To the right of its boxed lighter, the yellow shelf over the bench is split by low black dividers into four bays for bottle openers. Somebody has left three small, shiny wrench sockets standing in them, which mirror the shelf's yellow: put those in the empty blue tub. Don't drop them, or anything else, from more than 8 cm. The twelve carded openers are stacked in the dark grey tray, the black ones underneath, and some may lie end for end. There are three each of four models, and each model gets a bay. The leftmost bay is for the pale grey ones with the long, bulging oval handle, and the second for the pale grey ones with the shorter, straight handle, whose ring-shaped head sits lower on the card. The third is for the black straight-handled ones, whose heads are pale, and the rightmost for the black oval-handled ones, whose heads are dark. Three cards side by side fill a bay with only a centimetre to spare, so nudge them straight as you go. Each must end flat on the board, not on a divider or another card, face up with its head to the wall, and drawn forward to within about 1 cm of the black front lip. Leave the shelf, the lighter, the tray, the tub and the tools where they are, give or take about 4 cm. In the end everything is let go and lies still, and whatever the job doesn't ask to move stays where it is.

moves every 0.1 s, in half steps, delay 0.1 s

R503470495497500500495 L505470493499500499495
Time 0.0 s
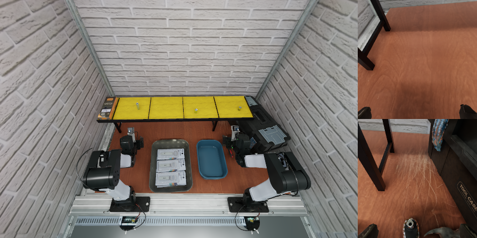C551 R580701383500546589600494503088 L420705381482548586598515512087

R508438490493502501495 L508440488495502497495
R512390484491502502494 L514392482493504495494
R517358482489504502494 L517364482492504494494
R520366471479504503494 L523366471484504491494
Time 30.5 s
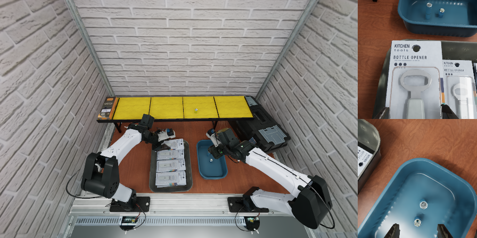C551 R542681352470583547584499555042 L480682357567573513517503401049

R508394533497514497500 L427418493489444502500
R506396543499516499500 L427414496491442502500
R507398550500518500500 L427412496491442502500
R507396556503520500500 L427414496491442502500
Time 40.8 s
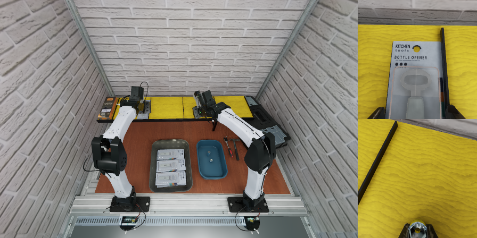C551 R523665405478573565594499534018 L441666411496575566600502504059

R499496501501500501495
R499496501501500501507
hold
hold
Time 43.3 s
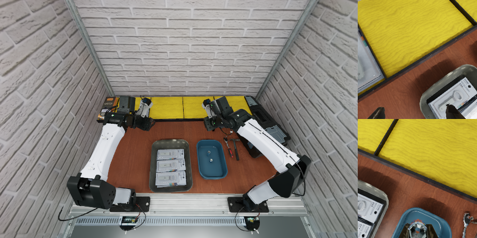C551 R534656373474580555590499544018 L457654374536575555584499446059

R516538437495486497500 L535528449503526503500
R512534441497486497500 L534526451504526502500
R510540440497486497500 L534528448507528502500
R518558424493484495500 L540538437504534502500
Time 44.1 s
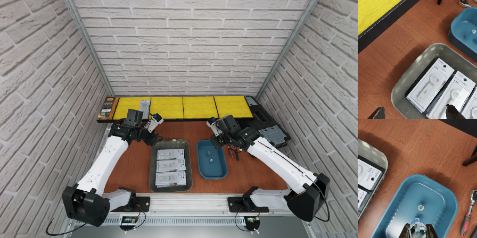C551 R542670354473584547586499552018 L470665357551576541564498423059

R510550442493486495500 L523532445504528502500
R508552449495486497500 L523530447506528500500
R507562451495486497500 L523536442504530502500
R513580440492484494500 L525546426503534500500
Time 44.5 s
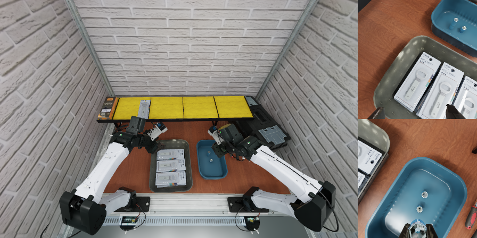C551 R544677347472586544583499555018 L473669349556575534554498416059

R508560452493486495500 L519534443503526500500
R503562468497490500500 L519534443503526500500
R498570477501492501500 L522538440504530502500
R500590473500494500500 L525548426503536500500
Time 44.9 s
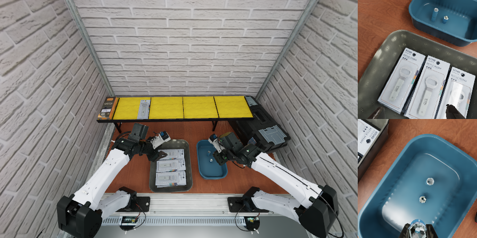C551 R546687341472587540581499558018 L477674341560575526541498409059

R498568477 L516538443503526500500
R493562490 L516536443503526500500
R492566500505496503500 L520540439503530500500
R495586497 L525550423503536500500
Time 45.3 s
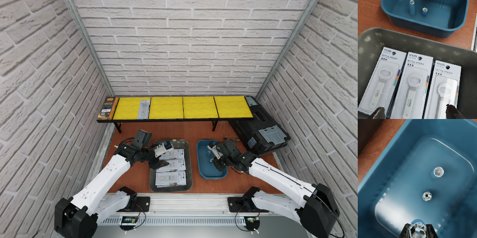C551 R547700338472588539580499559018 L481680330564575515525498403059

R496582496 L521560430501532501500
R495558497 L514558447503524500500
R491534502505498503500 L510554464504518499500
R493526501505498503500 L508546474504514499500
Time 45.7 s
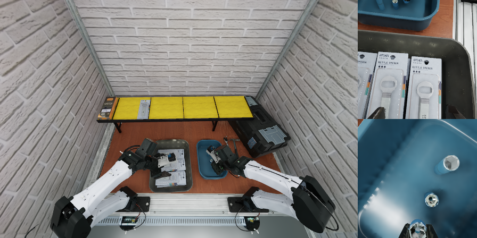C551 R547710338472588538580499559018 L484688321565576505512497401059

R497528494 L507534478503512497500
R500524492 L504528486503508497500
R503520489 L500528492
R502516487 L498530491
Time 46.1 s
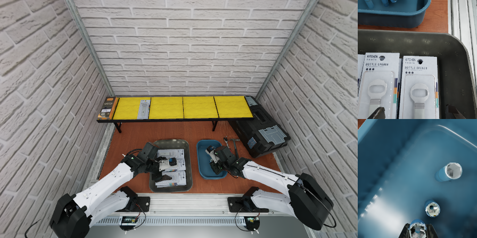C551 R546711339470586541580499559018 L485693319566575503507498400059

R505516485 L498532491
R507518483495498497500 L498532491
R507518483495498497500 L498532491
R507516483496498496500 L496528490
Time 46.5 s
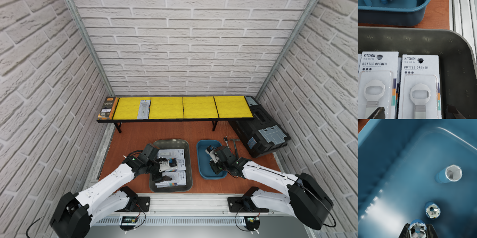C551 R546712339470586541580499559018 L485696319566575503507498400059

R503510489 L496522490
R502506493 L495518491
L496514490
L495516488
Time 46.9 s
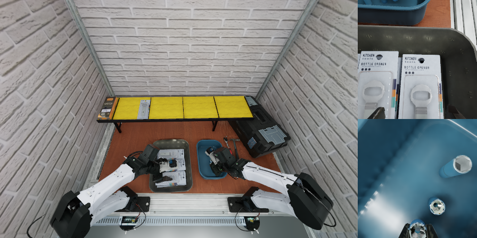C551 R546713338471587539580499560018 L486697319567575504507499400059

L494516487
L492516488
L493512490
L497504494
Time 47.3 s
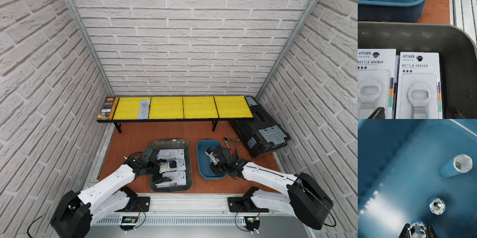C551 R546713337471587539580499560018 L485699318566575502506498400059

hold
hold
hold
hold
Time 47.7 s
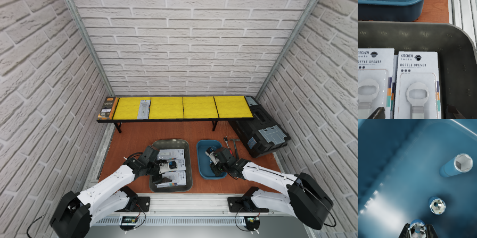C551 R546713337471587539580500560018 L485699318566575502505498400059

hold
L499506499
L500510494
L500516497
L501520501
L503518506
L504516507
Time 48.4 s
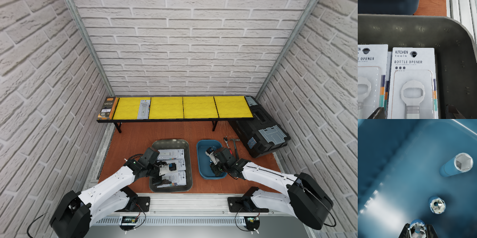C551 R546713337471587539580500560018 L485702316566575501504498400059

L505516509
L504516510
L502518509
L502516509
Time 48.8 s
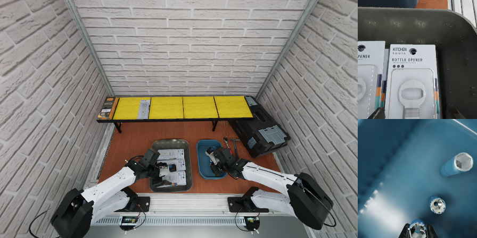C551 R546713337471587539580500560018 L485705316566575501504498400059

L504516510
L504512510
L504508510
L502502509
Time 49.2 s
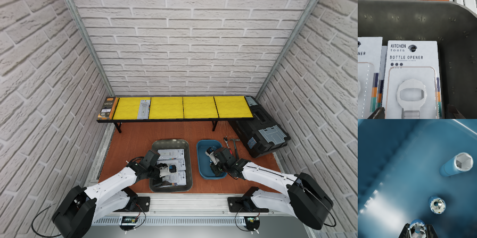C551 R546713337471587539580500560018 L485707316566575501504498400059

L501500507
L501500507
L500502506
L500502506
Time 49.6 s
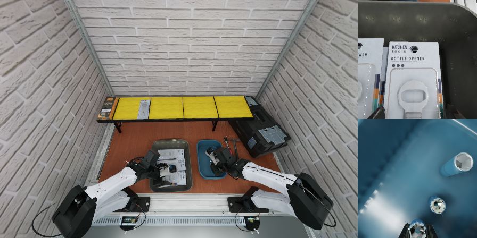C551 R546713337471587539580500560018 L485707317566575502504499400059

L498502504
L500502503
hold
hold
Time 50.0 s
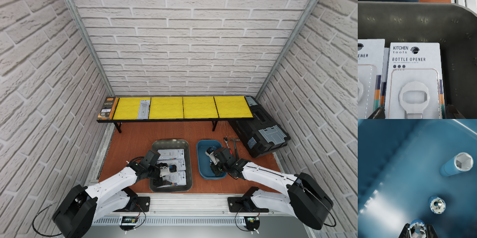C551 R546713337471587539580500560018 L485707317566575502505499400059

hold
hold
R500500500500500500525 L499500501501500501495
R500500500500500500525 L499500501501500501495
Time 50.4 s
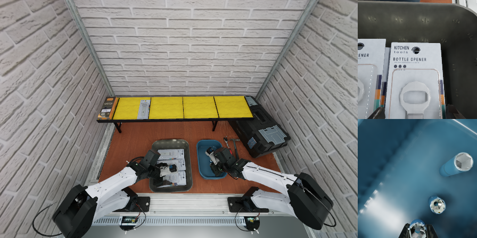C551 R546713337471587539580500560022 L485707317566575502505498400058

R500500500500500500515 L499500501501500501494
L500500500500500500494
L500500500500500500494
L499500499500500500494
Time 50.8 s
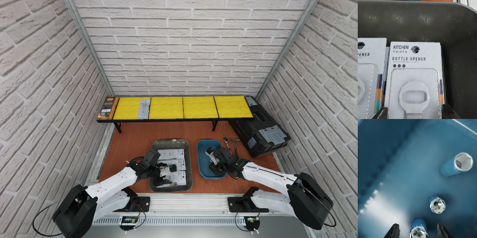C551 R546713337471587539580500560042 L485707317566575503505499400051

L499500499500500500495
L499500499500500500495
L499500499500500500507
hold
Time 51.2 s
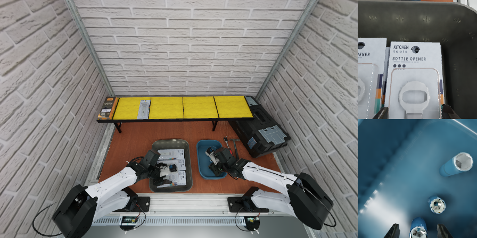C551 R546713337471587539580499560042 L485707317566575503505499400051

hold
hold
R500474500 L503476503
R500448500 L505454506
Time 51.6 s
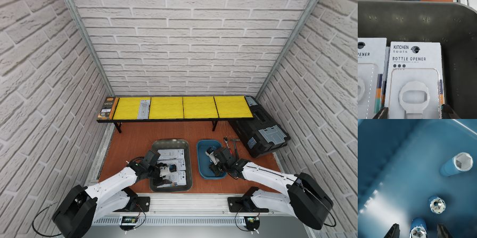C551 R546714337471588539580499560042 L485707317566575503506499400051

R498408504 L509416510
R495376507 L514388512
R508368509 L509380525500488500500
R524378503496502498500 L498390534496474501500
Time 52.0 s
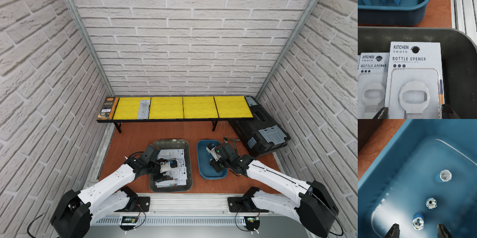C551 R544696339469585542580499560042 L487692321567574506507502400051

R541408504497514497500 L492404551493460504500
R549430507503526500500 L490410563491450502500
R551448508504532502500 L489416572494448503500
R551450521510536505500 L490424573494448503500
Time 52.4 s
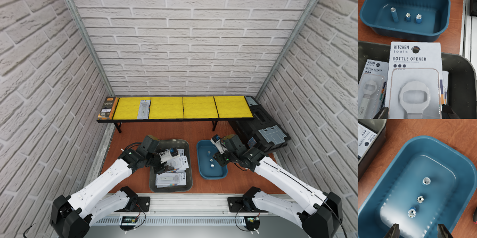C551 R549685341472585545584499555042 L487679327565574516522501403050

R544450528511534506500 L490438563494456503500
R542448532514532506500 L490436563496456501500
R541446533515532508500 L489432566497456500500
R538448533515528508500 L491434562499458499500
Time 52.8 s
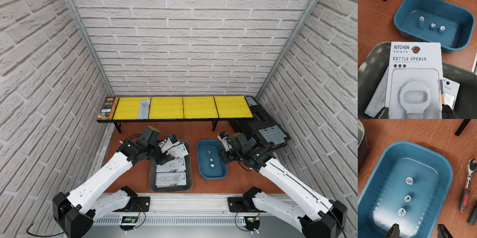C551 R555680344478583552591499541042 L487669337559576527542499409050

R533454527514524506500 L491430565501456499500
R526458523512520505500 L489430566500454500500
R520462519510516505500 L491434565500458500500
R515466516510512505500 L492434569501456499500
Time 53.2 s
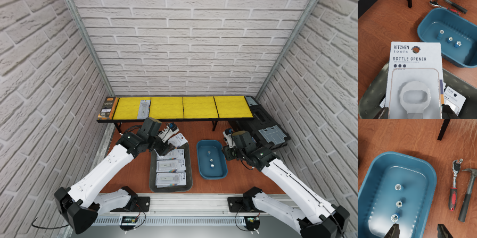C551 R560676347483580557595499530042 L486658347552576540561500421050

R511470515510508505500 L490440573501454499500
R507474510508506503500 L491448565501460499500
R505474512508506503500 L490454573501458499500
R505474512508504503500 L487462581501454499500
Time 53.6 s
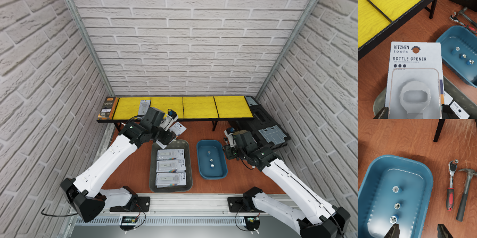C551 R561676347484580558596499528042 L486651356544576548574499433050

R504474510507504505500 L489468574503458500500
R504478510505502503500 L487478581503456500500
R501484507 L485484588504454499500
R500494503 L487484584504458499500
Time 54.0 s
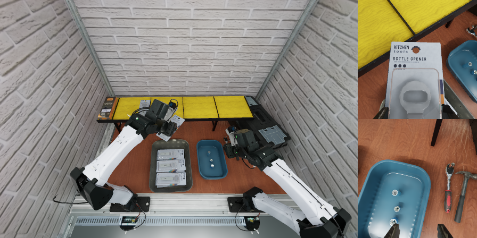C551 R561673349484578561597499526042 L486649367533577554586499449050

L485492591506456497500
L486492596509456498500
L487490593509458498500
L490492600509456498500
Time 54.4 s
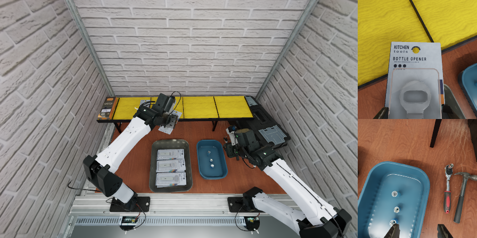C551 R562673349484578561597500526042 L485651378521578558594500465050

L489490604510454496500
L488490597510456496500
L488498594510454499500
L489504593508452500500
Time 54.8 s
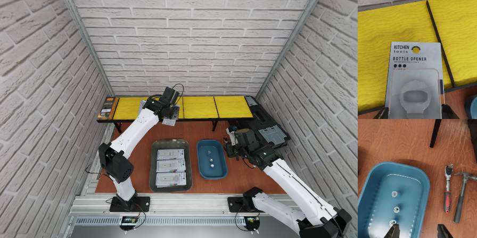C551 R562673349484578561597499526042 L486652392511577563599500484050

L490504584506456500500
L499514576504468502500
L504518564503480503500
L507516556504486502500
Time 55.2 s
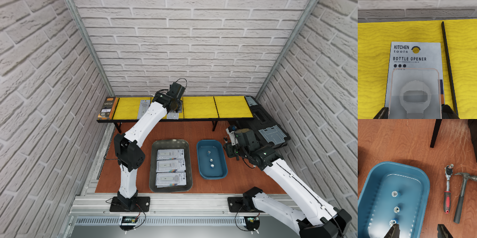C551 R562672349484578561597499526042 L489655404502576564600499498050

L507516550504490502500
L505512544504490502500
L498504534505492503500
L497504530504492504500
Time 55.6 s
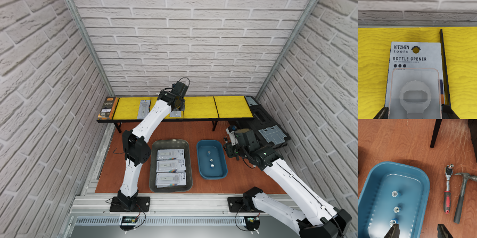C551 R562672349484578561597499526042 L491658409501577564600499499050

L497504527504494504500
L501504528505494503500
L501510526503494503500
L501510526503494503500
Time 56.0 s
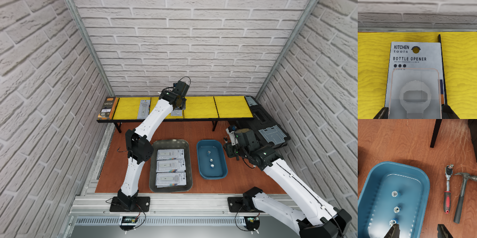C551 R562673349484578561597499526042 L493659411500576564600499500050

L504506526503494503500
L500506521503494503500
L496504517503494503500
L492504512503494503500
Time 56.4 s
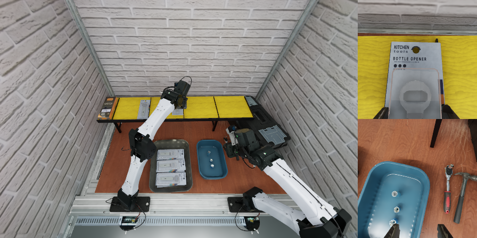C551 R562673349484578561597499526042 L494660414500576564600499500050

L494502511504494504500
L494500511505494503500
L492500512504494504500
L492500512504494502500
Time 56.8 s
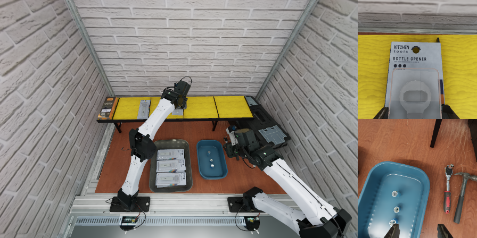C551 R562673349484578561597499526042 L494660414499576565600500501050

L495500512
L498502507
L500502506
L503500506
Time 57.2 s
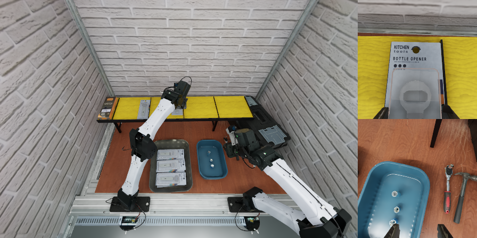C551 R562673349484578561597499526042 L493660414498576565600501503050

L501500504
hold
hold
hold
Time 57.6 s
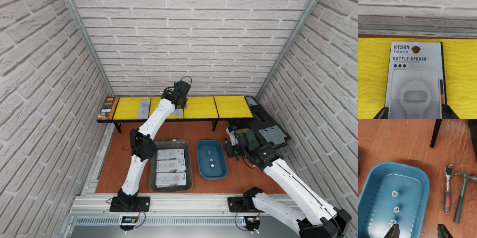C551 R562673349484578561597499526042 L493660415498575566600500503050

hold
hold
hold
L502514496
L502522493
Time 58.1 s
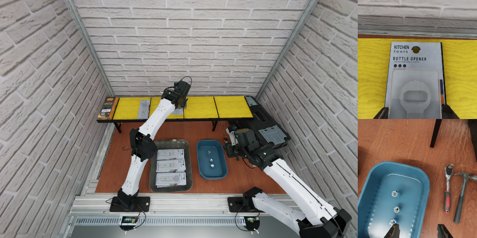C551 R562673349484578561597499526042 L493661415498575566600501503050

L502520490
L503490492507498496500
L503494489
L502500487
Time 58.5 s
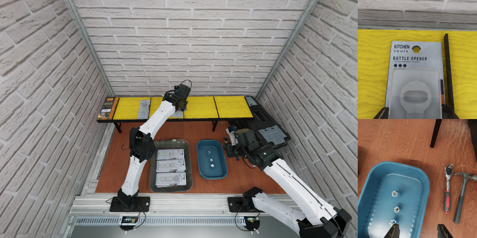C551 R562673349484578561597499526042 L493666415497575566600500504050

L501500486
L501500486
L501500486
L508500485
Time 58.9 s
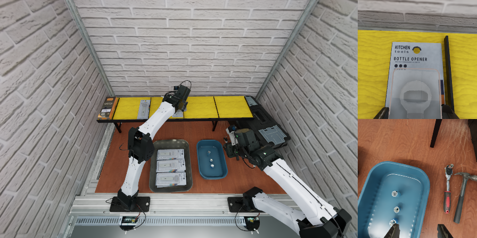C551 R562673349484578561597499526042 L493666415497574567600499505050

L512498484
L512498484
L511498485
L509498486
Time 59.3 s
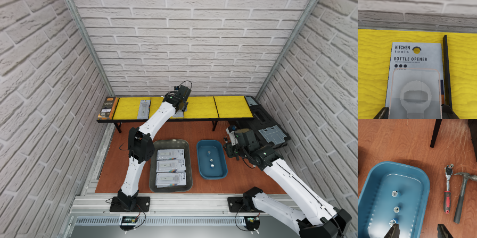C551 R562673349484578561597499526042 L494666415497574567600500505050

L508498488
L506500489
L507500493
L507500496
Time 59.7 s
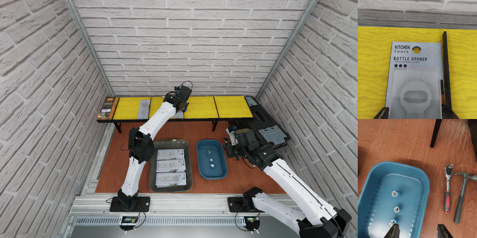C551 R562673349484578561597499526042 L494666414496575566600501505050

L506500497
L507500499
L506500500
L506500500
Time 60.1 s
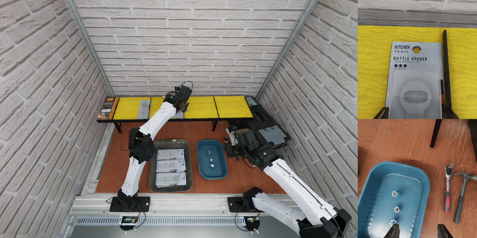C551 R562673349484578561597499526042 L494666413495575566600502505050

L506500500
L506500500
L506500500
L506500500
L506500500
L504500502
L503500500
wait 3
L503500500500500500514
L503500500501500499509
hold
hold
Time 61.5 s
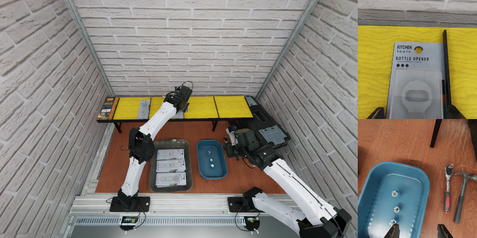C551 R562673349484578561597499526042 L494666413495575566600502505059

hold
hold
hold
L500472492499502499500
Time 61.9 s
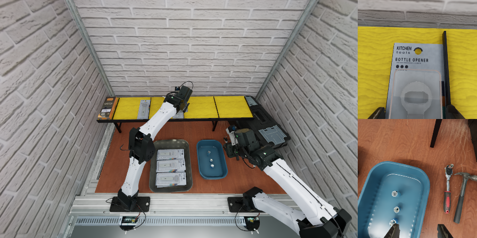C551 R562673349484578561597499526042 L494666414495574567600502506059

L502444485499504499500
L501434456499520499500
L488446430497530505500
L471474429494528511500
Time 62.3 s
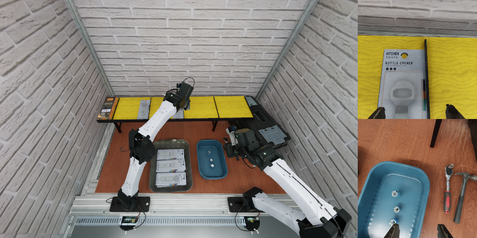C551 R562673349484578561597499526042 L498661408505576565600497496059

L468450435502532509500
L474434435510536505500
L473444441508532506500
L475446436508534506500
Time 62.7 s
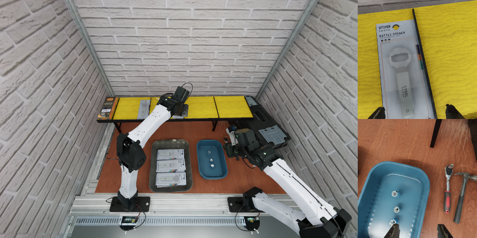C551 R562673349484578561597499526042 L497657396516577562598497479059

L478452431508538506500
L476468441507532507500
L474474435507536507500
L475482431508540506500
